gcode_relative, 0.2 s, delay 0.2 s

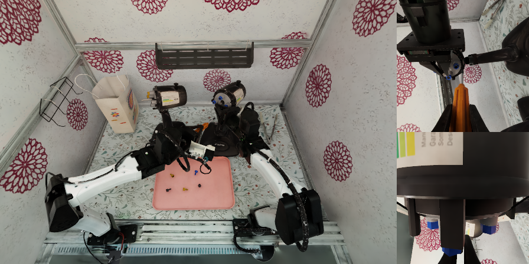R 394 -164 335, 86 51 -2, -13 17 -98, 7. L 293 -84 320, 74 -62 -24, -12 23 -97, 20. Camera -159 -76 894, 61 0 -79, -5 -100 -3

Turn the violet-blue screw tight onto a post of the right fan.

T1 G91 G1 X0.0 Y0.0 Z0.0 A0.0 B0.0 C0.0 S0.0
T2 G91 G1 X-5.6 Y-17.1 Z-31.4 A-8.2 B10.7 C4.0 S16.5
